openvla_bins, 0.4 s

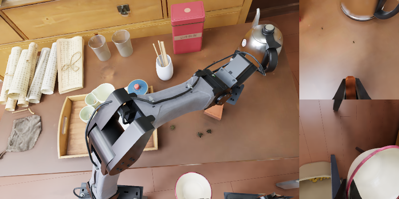R 150 360 673, -3 18 98, -11 -98 18, 6. L 253 -42 684, 42 -11 90, 84 42 -34, 15. Camera 714, -15 -44 -89

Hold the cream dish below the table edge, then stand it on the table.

125 116 135 128 126 129 0 129 128 127 128 128 128 0
